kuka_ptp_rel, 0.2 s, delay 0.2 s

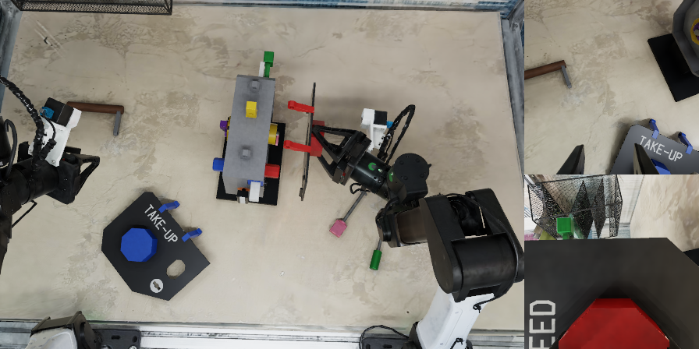R joints 10 114 32 79 -46 89, 383 -112 125, 56 83 -4, -4 -2 -100, 62. L joints 11 67 60 -50 27 25, 301 286 212, 56 -35 -75, -41 -90 12, 33. Camera 33 -11 1002, 30 0 -95, 3 -100 1

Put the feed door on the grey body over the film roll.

R: PTP_REL {A1 0.80, A2 0.69, A3 0.44, A4 0.49, A5 0.04, A6 0.23}
R: GRIP(21.8)
L: GRIP(32.8)
